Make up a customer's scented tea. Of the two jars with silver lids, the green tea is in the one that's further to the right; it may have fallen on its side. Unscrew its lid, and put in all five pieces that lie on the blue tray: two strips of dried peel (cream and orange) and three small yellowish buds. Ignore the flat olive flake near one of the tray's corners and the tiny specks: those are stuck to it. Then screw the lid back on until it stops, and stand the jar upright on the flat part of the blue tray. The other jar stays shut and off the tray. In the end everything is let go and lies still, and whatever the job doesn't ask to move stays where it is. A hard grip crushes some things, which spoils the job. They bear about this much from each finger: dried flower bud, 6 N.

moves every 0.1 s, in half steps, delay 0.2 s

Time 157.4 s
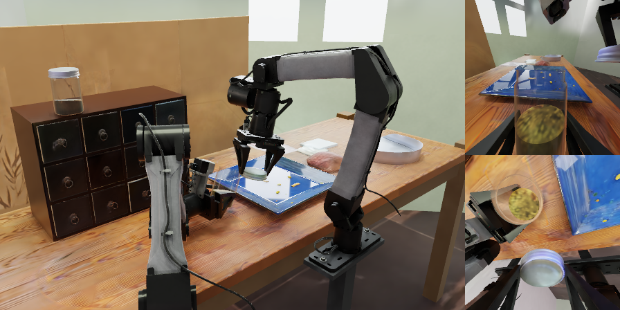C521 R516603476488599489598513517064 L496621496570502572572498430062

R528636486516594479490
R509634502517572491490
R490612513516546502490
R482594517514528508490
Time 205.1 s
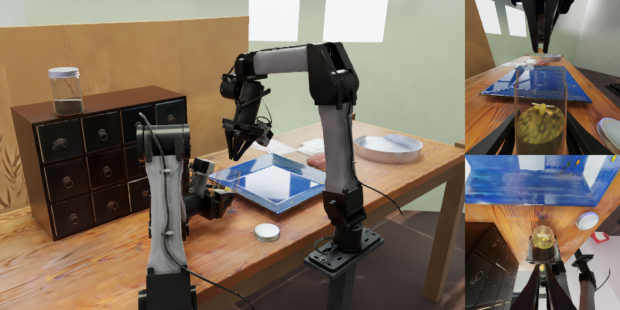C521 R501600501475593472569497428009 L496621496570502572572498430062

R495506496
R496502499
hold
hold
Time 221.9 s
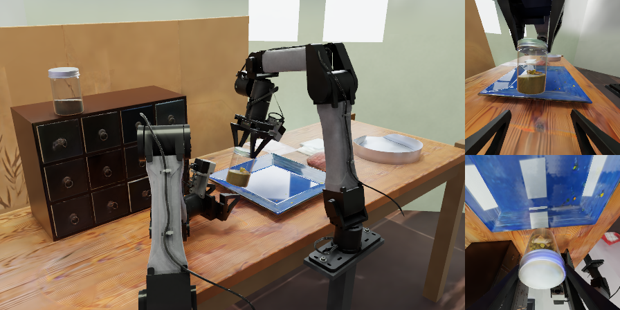C521 R512601518481597484560499420065 L497621496570502572572498430090

R609516598528492461490
R596522591516490472490
R563536566511488483490
R534548544510488490490
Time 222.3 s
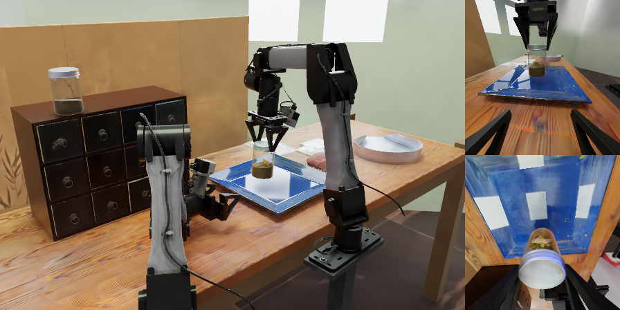C521 R527603532499600496559498419065 L497621496570502572572498430090

R515544524510488493490
R507544513508488493490
R506534515509490494490
R506532515509490494490
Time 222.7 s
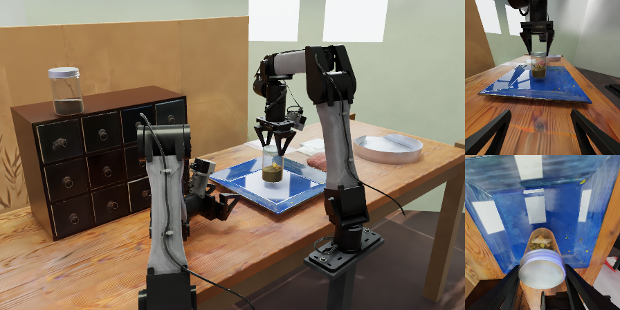C521 R531610536501600497560497420065 L497621496570502572572498430090

R507524510508492493490
R507516510508492493490
R508510509508492493490
R510510507506492492490
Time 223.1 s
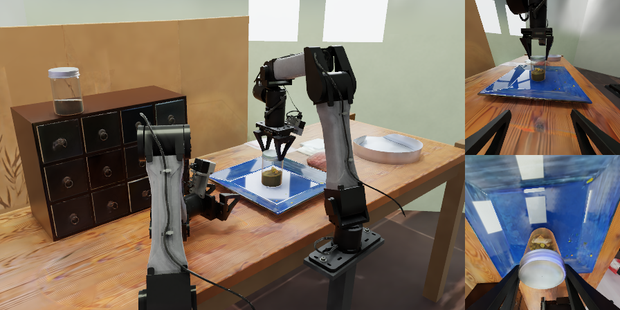C521 R530612537500600498560499420065 L497621496570502572572498430090

R509510504506492492490
R509510504504492491490
R509508504505494494490
R509508504505496494490
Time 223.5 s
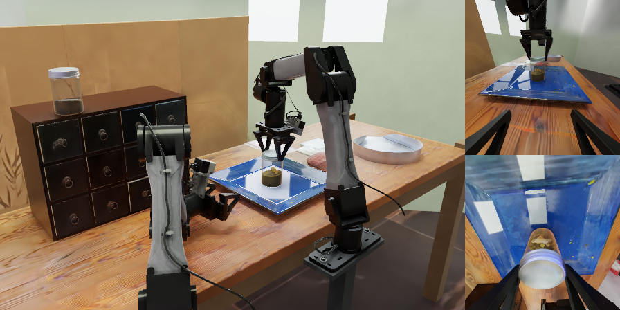C521 R530613537501600499561499421065 L497621496570501572572498430090

R509506504504498495490
R506506505
R508506503
R508506503
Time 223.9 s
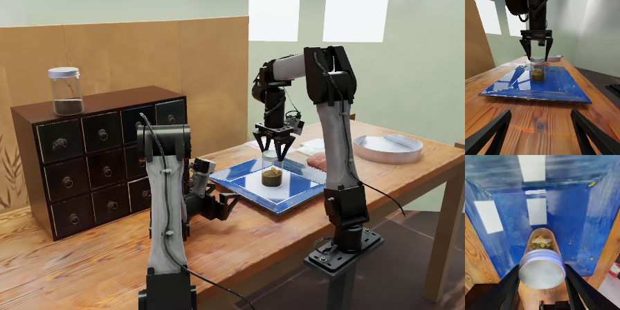C521 R530613537501600500563499422065 L497621496570501572572498430090

R509506502
R509506502
R508506503
R509506502
R509506502
R508506503
R508506503501500496528
R509506502501500496528
R506506502501500496524
R497496500
R493494500
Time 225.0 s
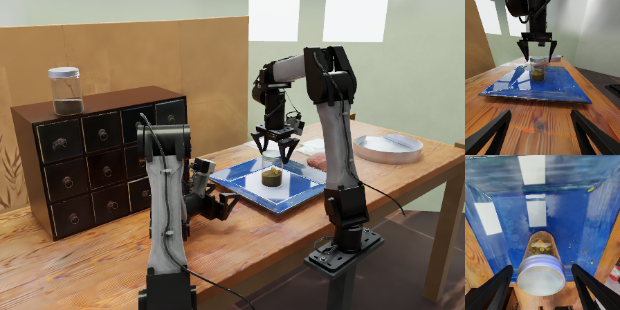C521 R532614537505600502563498423091 L497621496570501572572498430090

R493494500
R493480500
R493468500
R492436497
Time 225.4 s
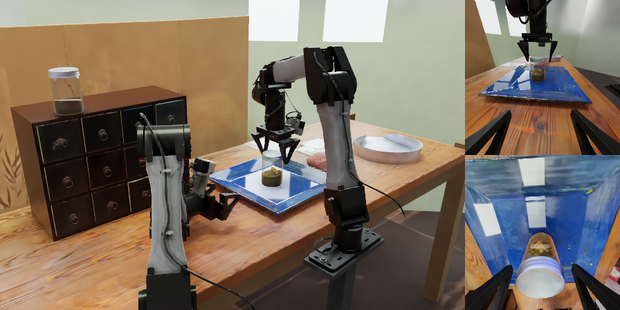C521 R532614538505600502563498423091 L497621496570501572572498430090

R494414491495502504500
R498420483492502501500
R501438476487500500500
R503472467484500498500
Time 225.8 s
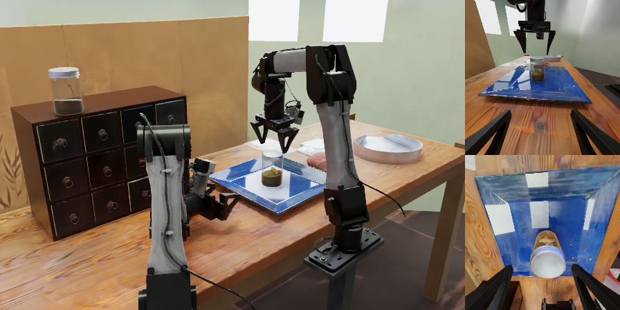C521 R531602541503600508563504423091 L497621496570501572572498430091

R501492468484500498500
R501498473487502500500
R497496480490502503500
R497496485493502502500
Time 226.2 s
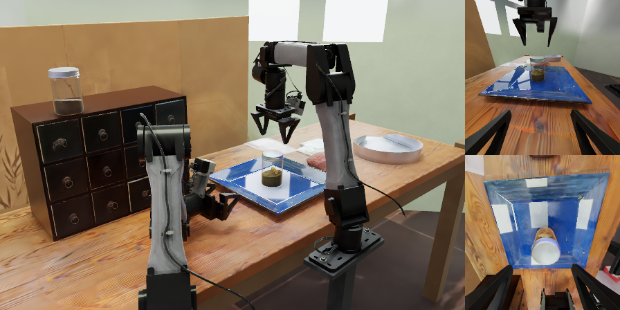C521 R531599539504600504563501423091 L497621496570501572572498430091

R494496488495500504500
R493498492
R495498496
hold
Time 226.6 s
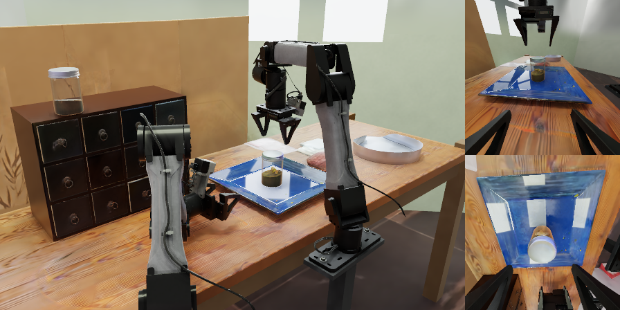C521 R532599538504600501563498423091 L497621496570501572572498430091

hold
hold
hold
hold
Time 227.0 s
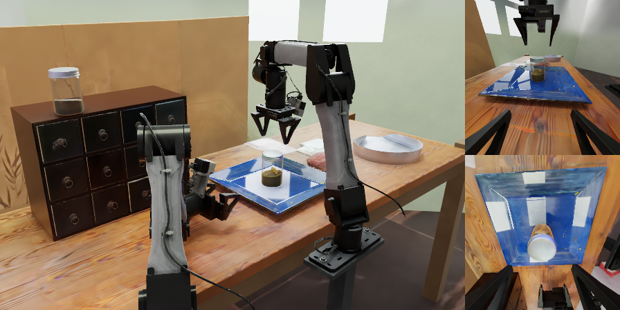C521 R531599537503600501563499423091 L497621496570501572572498430091

hold
hold
hold
hold
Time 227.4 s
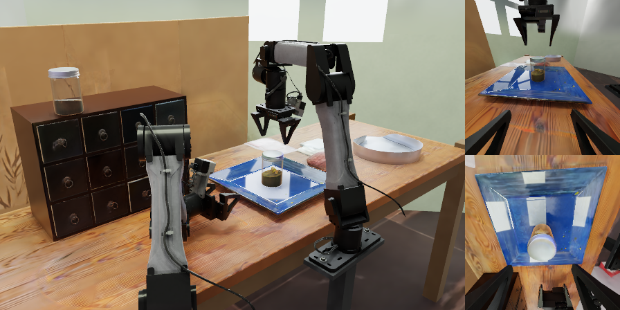C521 R531599537503600501563499423091 L497621496570501572572498430091

hold
hold
hold
hold
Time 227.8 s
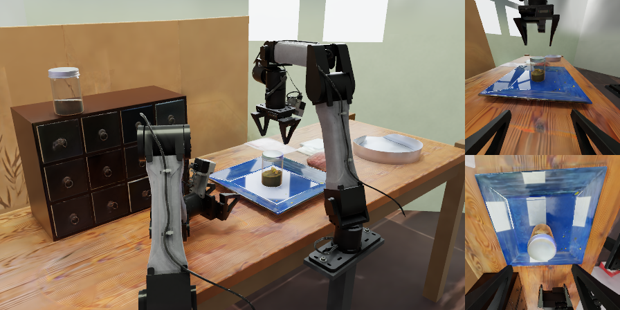C521 R531599537503600501563499423091 L497621496570501572572498430091

hold
hold
hold
hold
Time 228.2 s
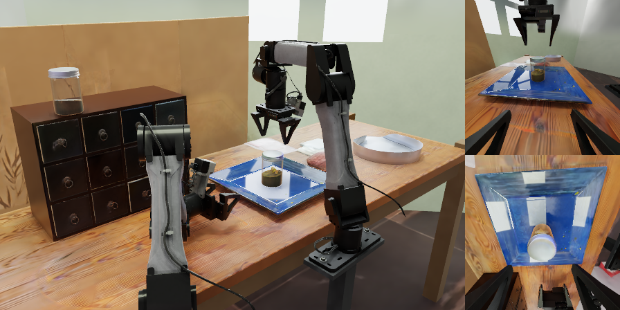C521 R531599537503600501563499423091 L497621496570501572572498430091

done
